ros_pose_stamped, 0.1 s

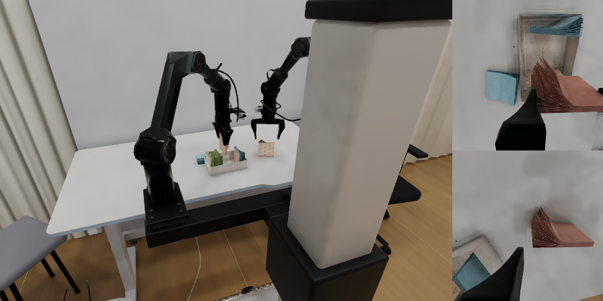R 362 -200 108, 1 0 -100, -36 -93 0, 98. L 326 24 148, -1 0 -100, -100 -5 1, 68. Camera -637 305 638, 84 -26 -48, -30 -95 -2
right_pose: {position: {x: 0.3617, y: -0.2000, z: 0.1083}, orientation: {x: -0.984, y: 0.181, z: -0.005, w: 0.001}}
right_gripper: {position: 0.0984}
left_pose: {position: {x: 0.3261, y: 0.0236, z: 0.1476}, orientation: {x: 0.725, y: -0.689, z: -0.002, w: 0.002}}
left_gripper: {position: 0.0679}

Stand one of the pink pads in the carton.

right_pose: {position: {x: 0.3619, y: -0.1999, z: 0.1084}, orientation: {x: -0.983, y: 0.181, z: -0.005, w: 0.002}}
right_gripper: {position: 0.0998}
left_pose: {position: {x: 0.3261, y: 0.0237, z: 0.1270}, orientation: {x: 0.721, y: -0.692, z: -0.005, w: 0.007}}
left_gripper: {position: 0.0274}
